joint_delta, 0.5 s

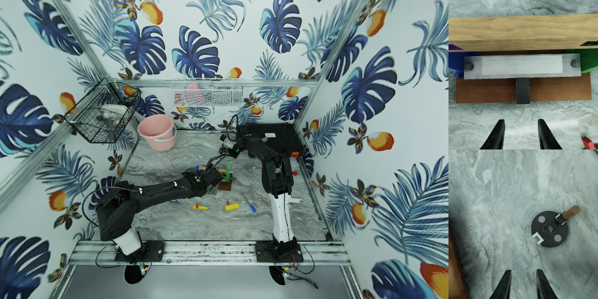R joints 16 132 108 -40 -23 -39, 511 -91 73, 28 50 -82, 87 -50 0, 28. L joints -47 104 69 -33 -20 -41, 287 15 74, 48 -7 -88, -13 -99 1, 36. Camera -56 -61 808, 63 0 -78, 0 -100 0

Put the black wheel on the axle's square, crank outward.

R493587596544483539515 L500495509493495494501
